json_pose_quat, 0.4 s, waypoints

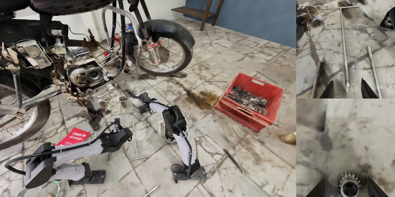R 493 -30 22, 44 24 -87, 49 -87 0, 60. L 251 126 120, 77 7 -63, 8 -100 -1, 39. Camera -117 -55 872, 65 -2 -76, -3 -100 0
{"right": {"position": [0.493, -0.030, 0.022], "rotation": [0.064, -0.934, -0.246, -0.251], "gripper": 0.060}, "left": {"position": [0.251, 0.126, 0.120], "rotation": [0.023, -0.903, -0.035, -0.427], "gripper": 0.039}}

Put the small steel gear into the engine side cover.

{"right": {"position": [0.488, -0.036, 0.002], "rotation": [0.063, -0.935, -0.244, -0.251], "gripper": 0.061}, "left": {"gripper": 0.040}}
